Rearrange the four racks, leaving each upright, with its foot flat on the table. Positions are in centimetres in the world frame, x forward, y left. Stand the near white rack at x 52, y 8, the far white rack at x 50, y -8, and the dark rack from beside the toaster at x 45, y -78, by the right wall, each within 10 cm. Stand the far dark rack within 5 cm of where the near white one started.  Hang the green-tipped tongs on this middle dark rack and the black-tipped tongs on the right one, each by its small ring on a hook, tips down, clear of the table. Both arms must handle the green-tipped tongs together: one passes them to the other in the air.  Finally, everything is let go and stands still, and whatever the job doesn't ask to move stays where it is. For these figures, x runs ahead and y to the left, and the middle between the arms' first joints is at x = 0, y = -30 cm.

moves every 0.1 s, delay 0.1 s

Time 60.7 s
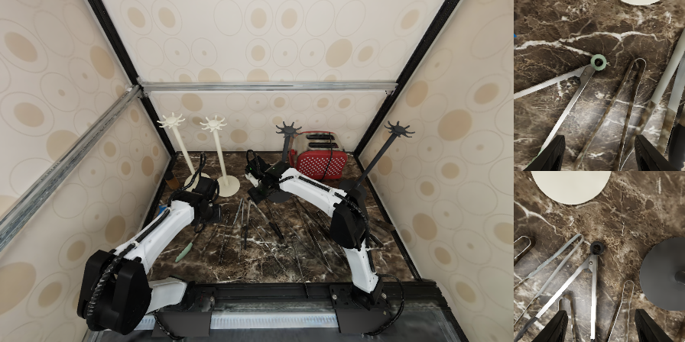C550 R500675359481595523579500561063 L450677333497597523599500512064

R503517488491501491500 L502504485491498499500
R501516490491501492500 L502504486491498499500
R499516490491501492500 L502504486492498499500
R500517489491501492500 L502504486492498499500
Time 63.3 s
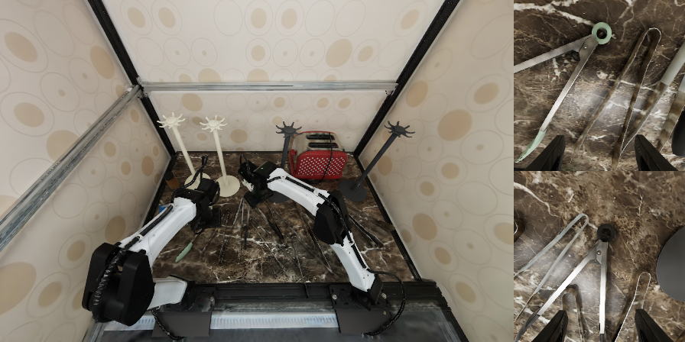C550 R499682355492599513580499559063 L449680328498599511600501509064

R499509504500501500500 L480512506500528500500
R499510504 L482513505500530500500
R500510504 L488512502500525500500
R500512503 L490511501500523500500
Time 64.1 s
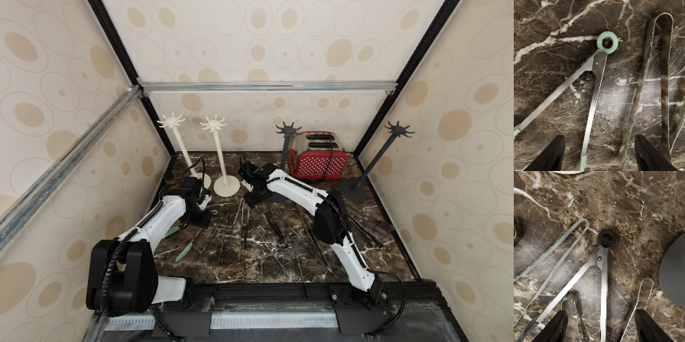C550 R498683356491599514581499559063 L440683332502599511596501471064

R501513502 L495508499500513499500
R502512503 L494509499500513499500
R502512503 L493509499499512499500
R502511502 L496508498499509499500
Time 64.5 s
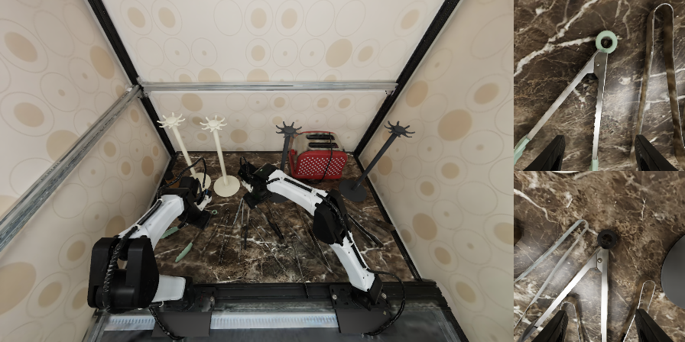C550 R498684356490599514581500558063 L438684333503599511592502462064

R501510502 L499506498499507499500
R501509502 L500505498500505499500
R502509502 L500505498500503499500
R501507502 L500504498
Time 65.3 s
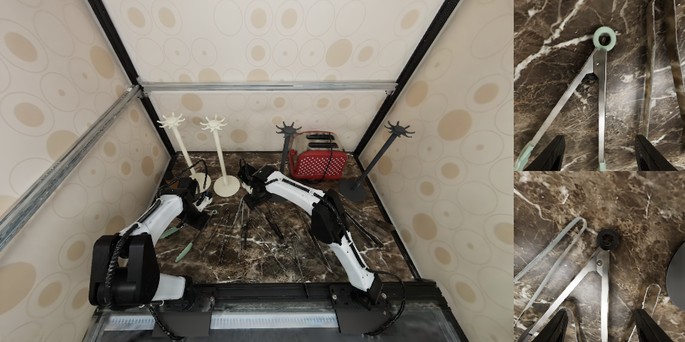C550 R498687356492599513581499558063 L437685332504599510590501456064

hold
hold
hold
R502507502500499500470 L500508500500499500474
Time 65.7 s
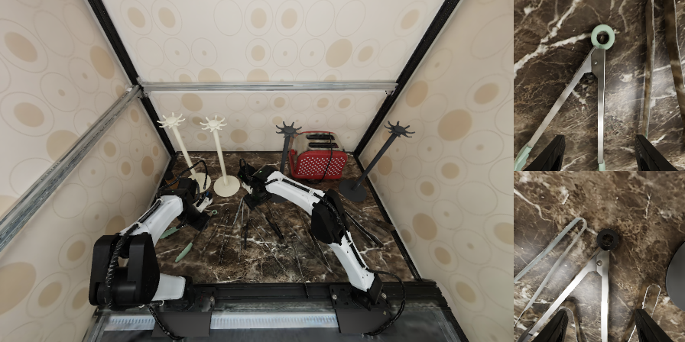C550 R498687356492599513581499558063 L438686332504599510590501456064

R503514503500498500470 L501515501500499500474
R504521502500498500484 L501521501500499500486
R504522502 L501521503
R502518503 L500518504
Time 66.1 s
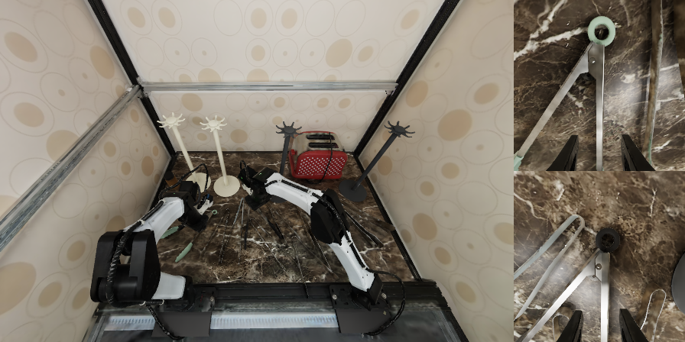C550 R499692356492599512581499558034 L438691331504600509590500456038

R500513504 L500514505
R500509503 L501509505
R502509502 L501507505
R502509502 L501507504
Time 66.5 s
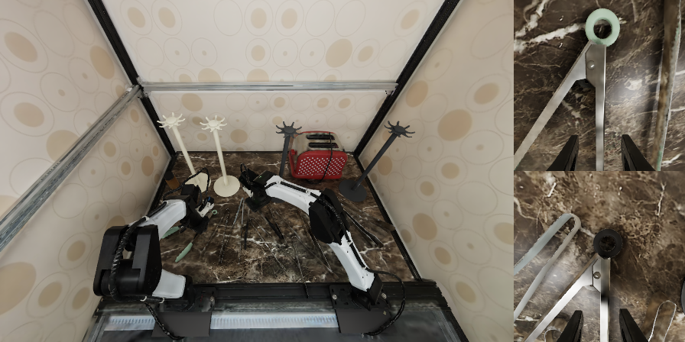C550 R499695356491599513581499558034 L438695332504599510590500456038

R503511501 L500509502
R503510500 L500509501
R503511500 L501508501
R503510500 L501507501
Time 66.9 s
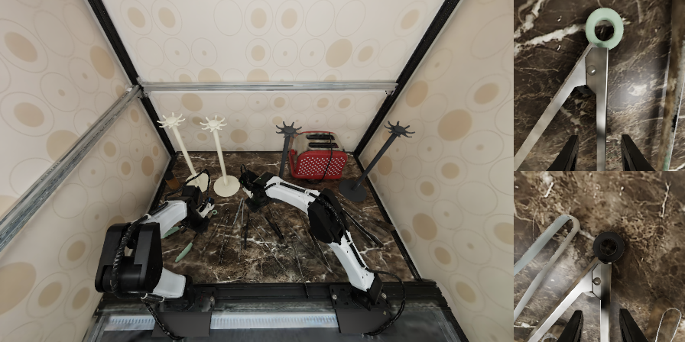C550 R498697357491599514581499558034 L438697332504599510590501456038

R503509500 L501505501
R504507500 L500504501
R503505500 L500502501
R504504500
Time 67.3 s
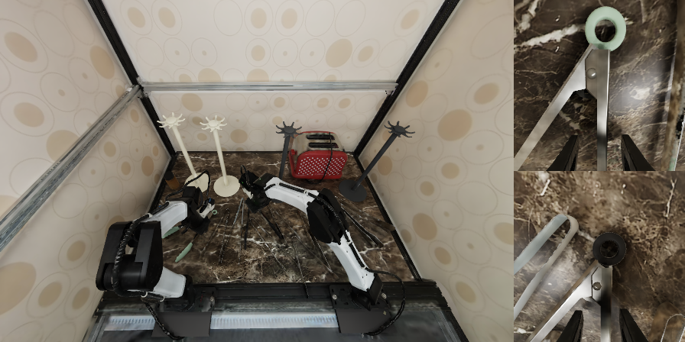C550 R498698357491599514581499558034 L438698332504599511590501456038

R504504500
R504504500
R503503499
R502503499
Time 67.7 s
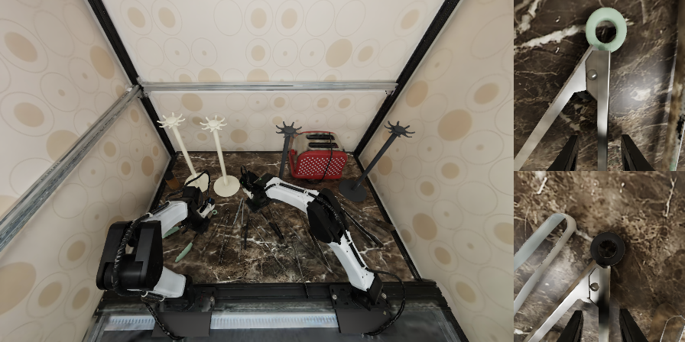C550 R499699357491599514581499559034 L438699332504599510590501456038

hold
hold
hold
hold
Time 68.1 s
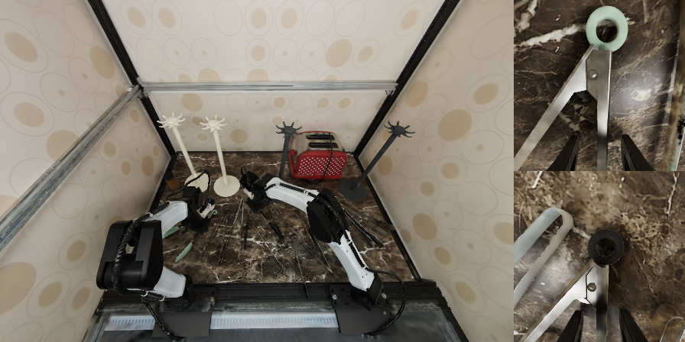C550 R500699357491599513580499560034 L438699332504599510590501457038

hold
R500499500500500500466 L500500500500499500462
R500499500500500500466 L500500500500500500462
R500500500500500500487 L500500500500500500485
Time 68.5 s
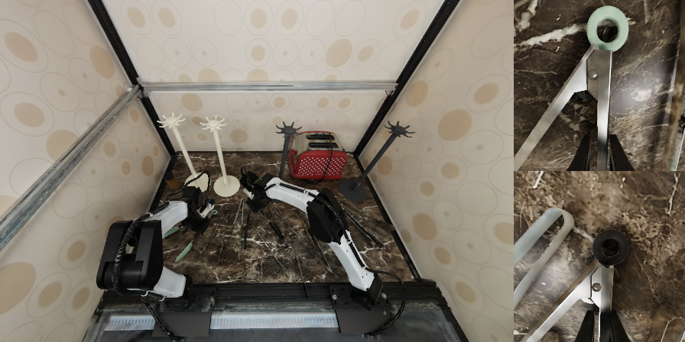C550 R499699357491599513580499560013 L438699332504599510590501457014

R500500500500500500488 L500500500500500500489
R500500500500500500488 L500500500500500500490
L500500500500500500490
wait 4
R500490500 L500491500
R500481500 L500482500
R501464499 L500465501
R500448500 L500448502
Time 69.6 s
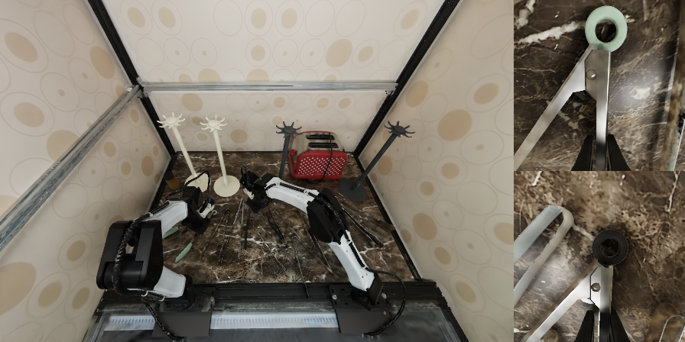C550 R500698356492599512580499560013 L438697331504600508591499457012

R510435498506500501490 L506434501510500500490
R523428494511500501490 L512430495515500501490
R542426490516502501490 L523434487518501497490
R532436495515502502490 L517455490512501497490
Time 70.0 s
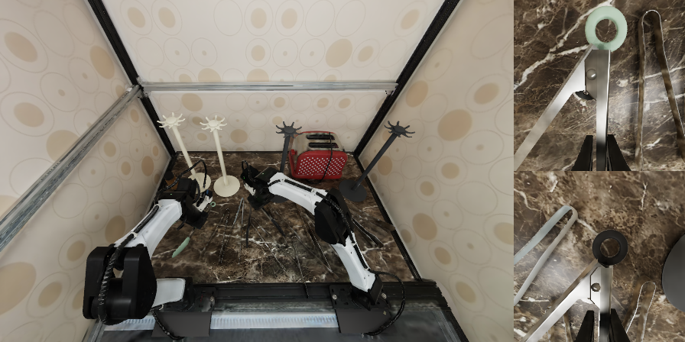C550 R504687354494599514580497560013 L440680332505598520590504457012

R533436502520503504490 L519457493513501494490
R531447508520504504490 L521465497511503491490
R539454505518505502490 L526463499512505488490
R538452508518506503490 L528463502512507486490
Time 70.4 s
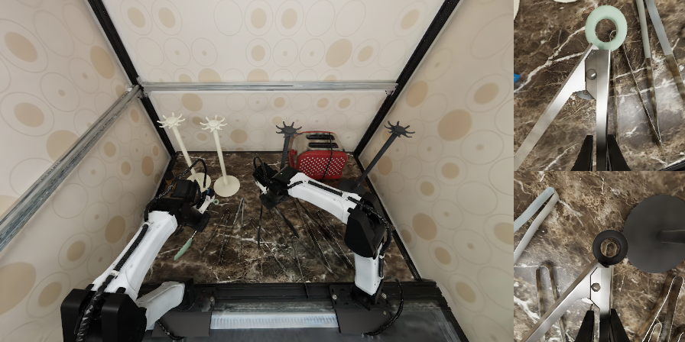C550 R518673350495596527582488557013 L447669328513594531589503455012

R525457511516505504490 L522471504509505489490
R526458509516505504490 L523473504508506488490
R529459508516505503490 L525472504508507487490
R537458506517507503490 L528469504509508485490
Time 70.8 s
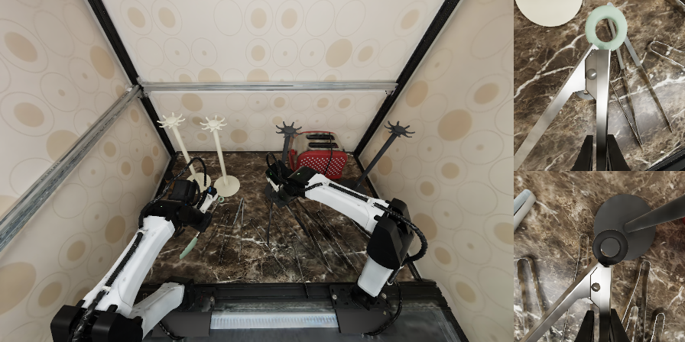C550 R527666351496593536584483551013 L453665328524591533587495450012

R529459507515506503490 L523471505509507487490
R528458508516506504490 L524470505510508486490
R530459507516506503490 L526469505510508485490
R537460505516507502490 L529466506511509484490
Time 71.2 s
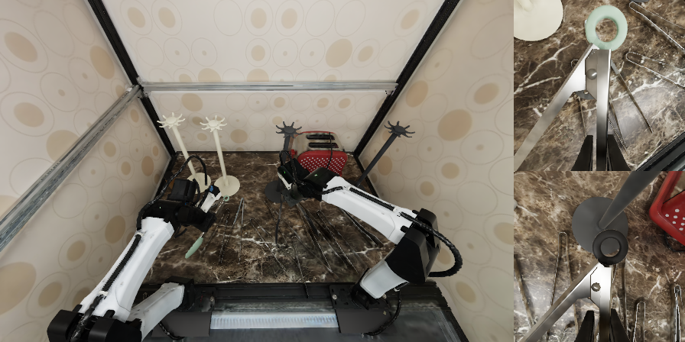C550 R537659351498589545587479545013 L459662327537587532583485446012

R530461506515506502490 L524468508512508486490
R530459507516505503490 L525467508512508486490
R532460506517505503490 L527465508513509485490
R538459504517507502490 L530463507513510483490
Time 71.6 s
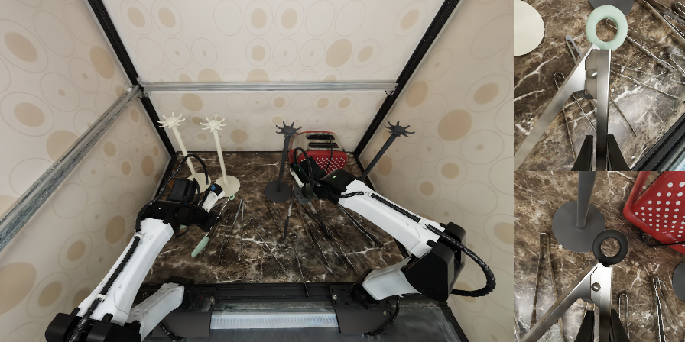C550 R546654352500586551589476539013 L464659327547582532578478441012

R530462505516506502490 L525466507512508485490
R529460506516506502490 L525465507512508485490
R531462505516506502490 L527464506513508484490
R538460504517507502490 L530462506513510482490
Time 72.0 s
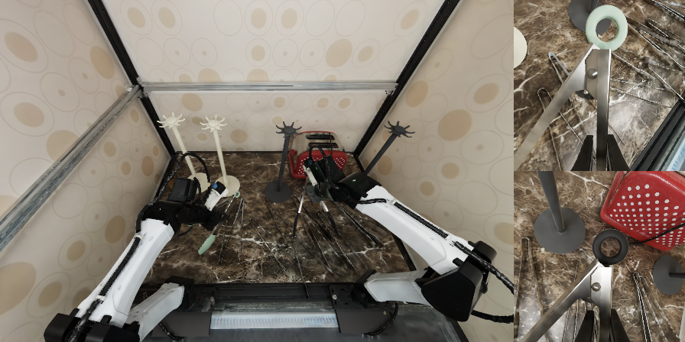C550 R558647352504581559591473531013 L471654327560574531570471435011

R531462504516505502490 L525465505512508484490
R530460504517505502490 L525467504512508484490
R531460505517505502490 L527467503512509484490
R537459504518506502490 L530466502512510482490
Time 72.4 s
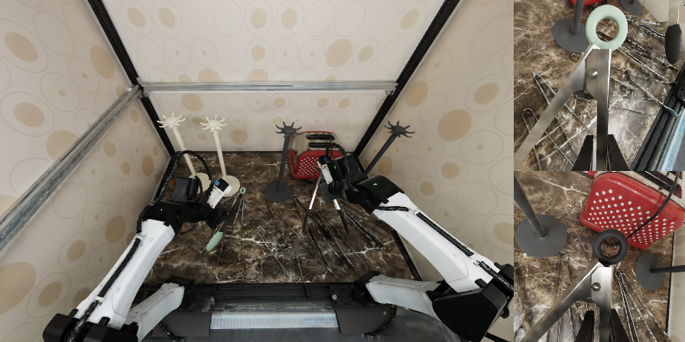C550 R567641351507576565593471524013 L477649328569566531563466430011

R529461504516505502490 L524470502511509485490
R527460503517504502490 L524469501511509484490
R527460504517504502490 L525468501511509483490
R534457503518505503490 L529467500511510482490
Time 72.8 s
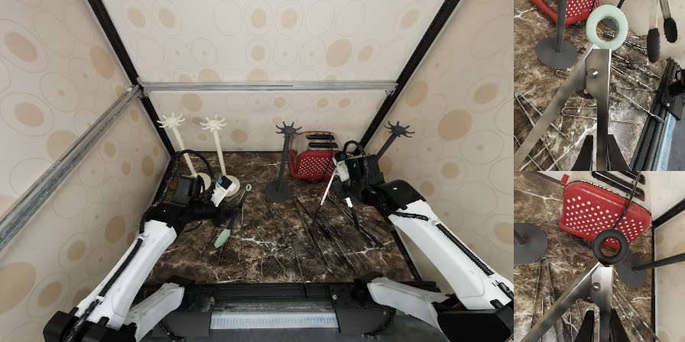C550 R580635352513569571594468514013 L484645328579554528553461425011

R526460503517504503490 L524470500511509484490
R524459502518503502490 L524468501511509484490
R525459503518502502490 L524467501511509483490
R532457502519503502490 L527465500512510482490
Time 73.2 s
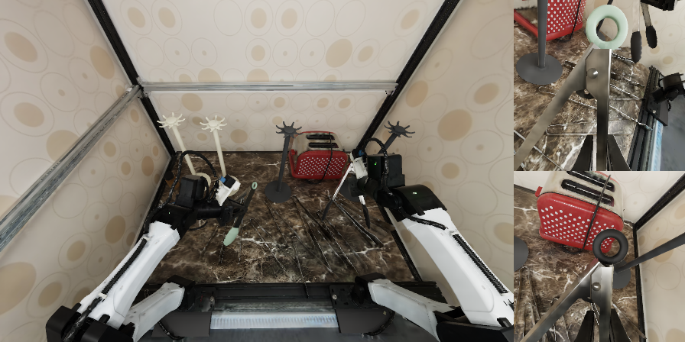C550 R590629351517563575595468505013 L490641327587543525543457421011

R526459502518503502490 L522469500511509484490
R523457502519502501490 L522468500511509484490
R524456503519501501490 L523466500512509483490
R530453503520502501490 L527465499512510482490
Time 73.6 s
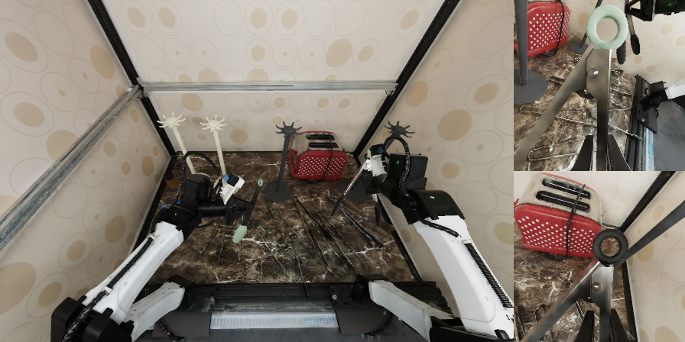C550 R601624351522557579595469496013 L496637327593531520533455417011

R524455502519502500490 L521467498512509484490
R521452504520500499490 L521464499512509483490
R523448506522500499490 L522462498513509482490
R527446507523501498490 L525462497514510481490
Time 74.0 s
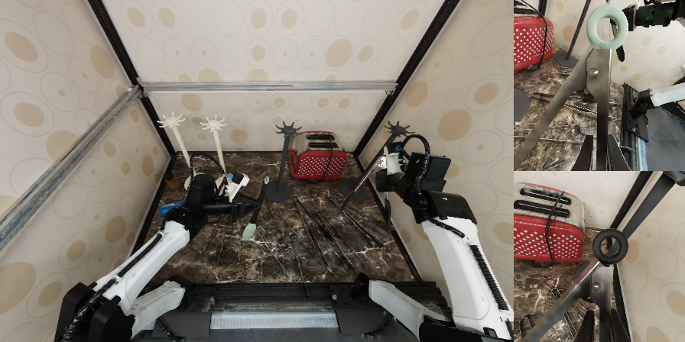C550 R612620351526553581595471489013 L503633327597518514521453414011

R520448507521501498490 L519466496513508484490
R510454514519498497490 L517463497514507483490
R506459519518497496490 L516462496514507483490
R508461520518498496490 L517463495514507483490
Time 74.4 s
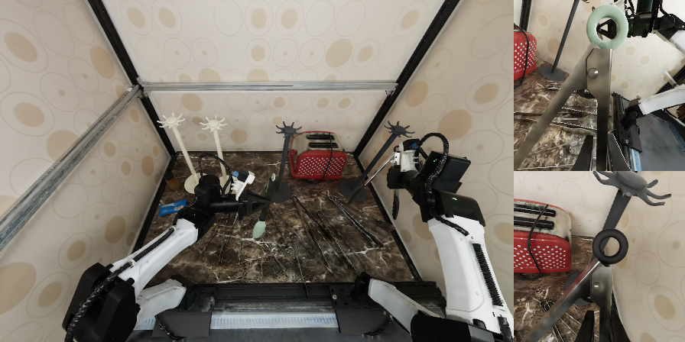C550 R618617353529547583595472484013 L509630327599508509511453412011

R508461517518499496490 L515466494513506485490
R506462513517499496490 L510467494512505487490
R503464511515498496490 L508469494512504488490
R502467510514498496490 L506472495512503489490
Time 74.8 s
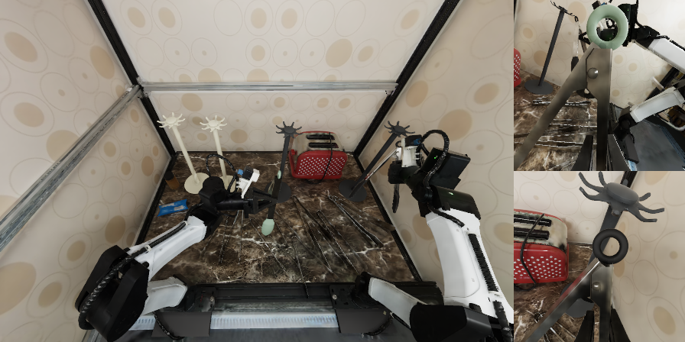C550 R621616358529542586594472482013 L514626327600497503501456410011

R502469510513498496490 L507473495511503489490
R502469510513499496490 L507474495511503489490
R502470509513499496490 L507474496511503489490
R501470507513499497490 L504474496510502491490
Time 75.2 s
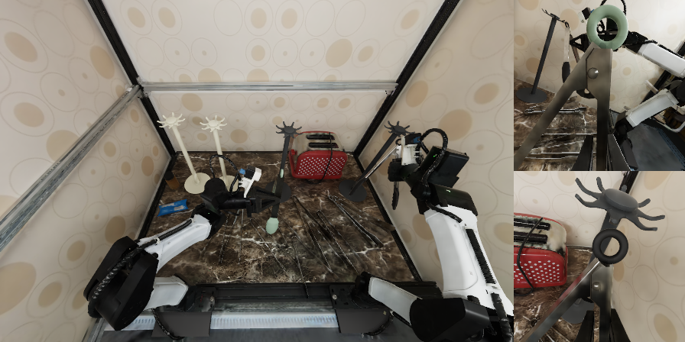C550 R622616361529541586594472482013 L517624327600491499496457410011

R500469505512499497490 L501475496510501492490
R499470503512499497490 L500474496510500493490
R499471502511499497490 L500476496510500494490
R499471501511499497490 L500478497510500494490
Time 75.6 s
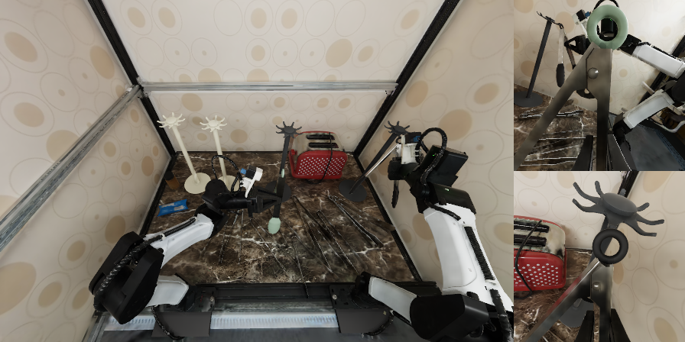C550 R623616362529540587594471482013 L517623326599489498493458410011

R499471501511499497490 L499478497510500494490
R499473501510499497490 L499480498509500495490
R499477499509500498490 L500484498507500496490
R499481498506500498490 L500491498504500498490
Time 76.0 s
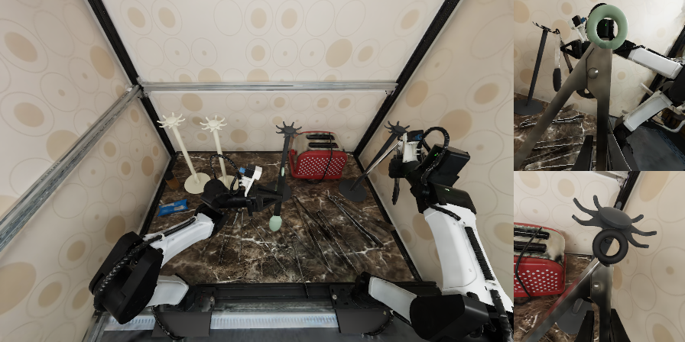C550 R623612362529535589594471481013 L517620326599486497492463407011

R499488498504500499490 L500496499
R500494499
hold
hold
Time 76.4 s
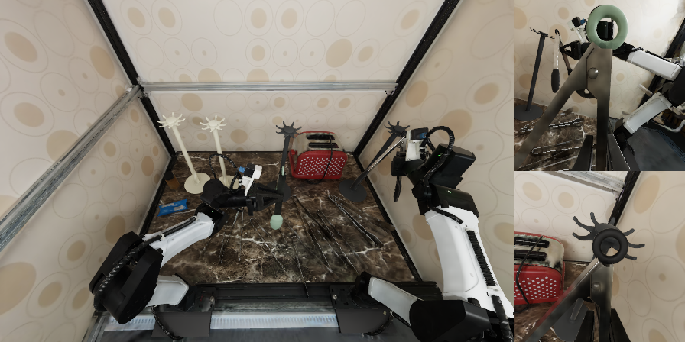C550 R622609362529531591593470480013 L517618326599484496491466407011

hold
hold
hold
R500503500
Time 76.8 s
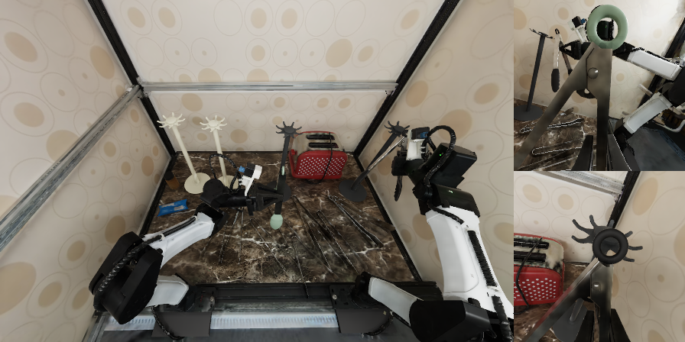C550 R623608362529530591593470480013 L517618326599484496491466406011

R500503500
R500503500
R500503500
R500503500
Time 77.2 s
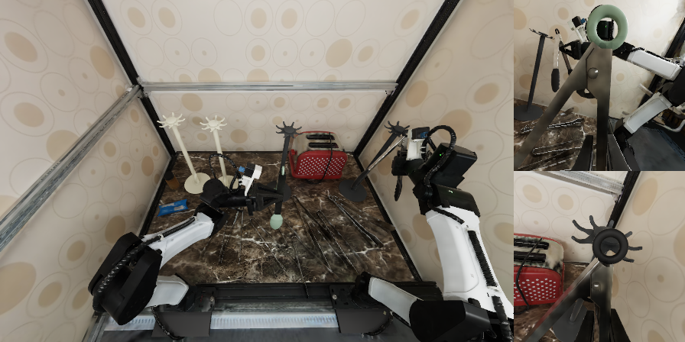C550 R623608362529530591593470480013 L517618326599485496491466406011

R500503500
R500503500
R500502500
hold
R501504502
R501507504498500501490
R502511507497500501490
R503515509496500501490
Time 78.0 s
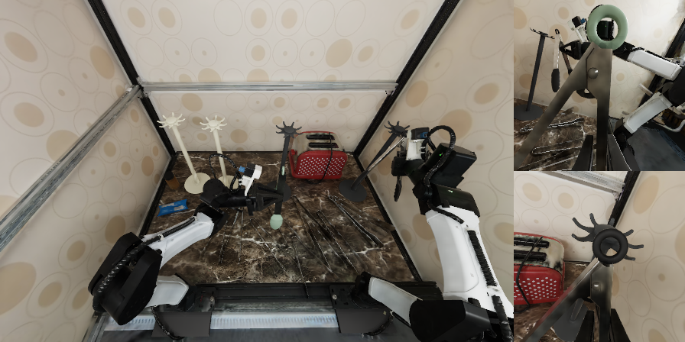C550 R623609362529531590594471480013 L517618326599485496491466406011

R502512507497500501490
R502510505497500501490
R502509505
R501508504
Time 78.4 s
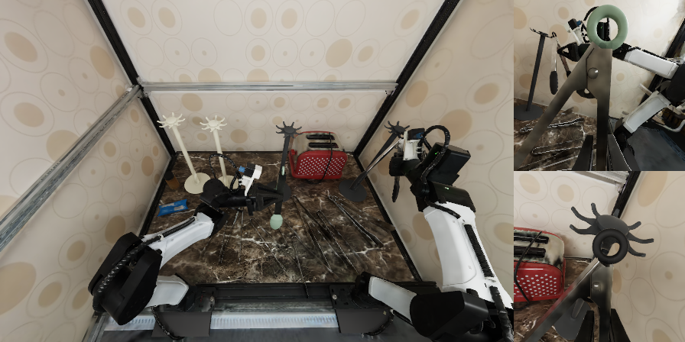C550 R623612364528534590594471481013 L517618326599485496491466406011

R501509505498500501490
R502509505498500501490
R502509505
R502508504498500501490
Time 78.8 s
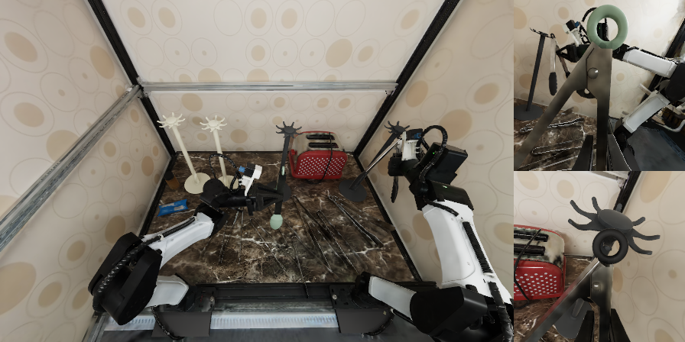C550 R624614365528536589594472482013 L517618326599485496491466406011

R501507504
R501505503
R501505502
R500504502
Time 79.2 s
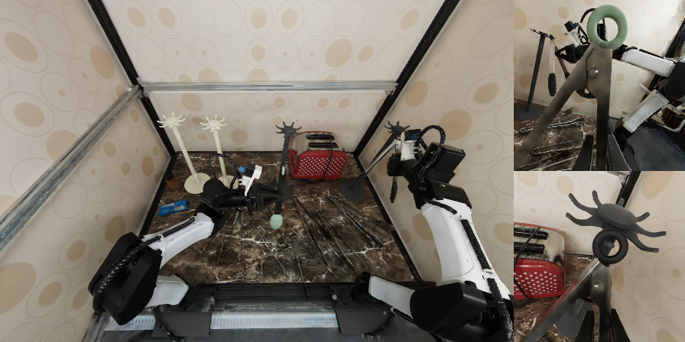C550 R624615366528537588594472482013 L517618326599485496491466406011

R500504502
R500504502
R500504502
R500504502
R500503502
R500502501
R500502501
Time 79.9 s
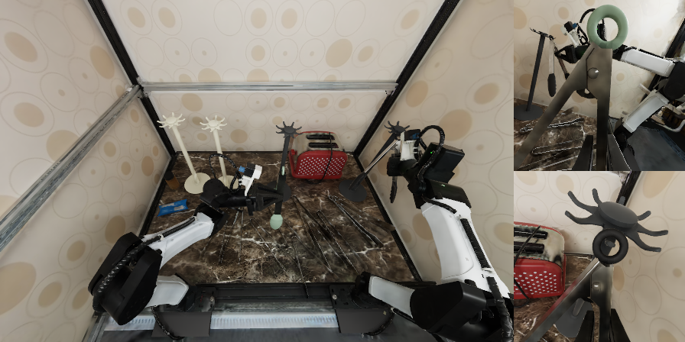C550 R624616366528538588594472482013 L517618326599485496491466406011

hold
R500502500
hold
hold
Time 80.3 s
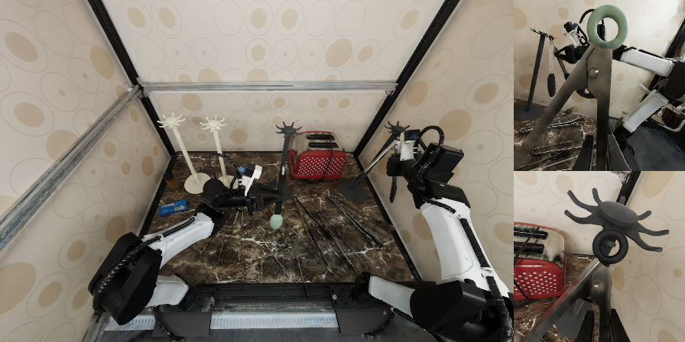C550 R624616366528537588594472482013 L517618326599485496491466406011

hold
R500501502502500499490
R501501504506500497490
R502502507511500495490
R502500508515500493490
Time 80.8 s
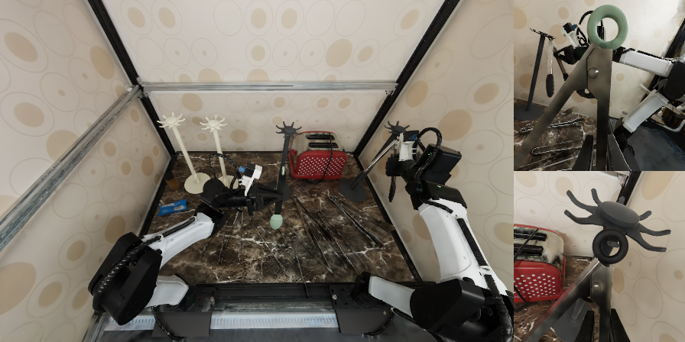C550 R625617368529532590594471480013 L517618326599485496491466406011

R502499508517500492490
R502498509518500492490
R503498509519500492490
R503497510518500492490
